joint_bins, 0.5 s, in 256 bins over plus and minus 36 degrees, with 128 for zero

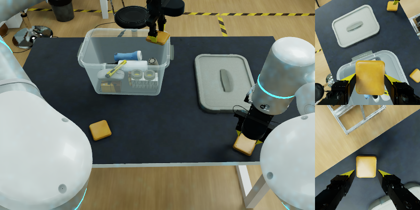R joints -124 75 -41 124 -82 57 -24, 539 -285 48, 0 0 -100, 55 83 0, 54. L joints 108 39 -12 81 80 0 -17, 851 21 243, 3 -3 -100, -91 42 -4, 62. Camera 53 44 795, 65 -2 -76, -2 -100 1

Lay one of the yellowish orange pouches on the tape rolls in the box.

128 128 128 128 128 128 128 167 110 127 191 125 127 172 67 66
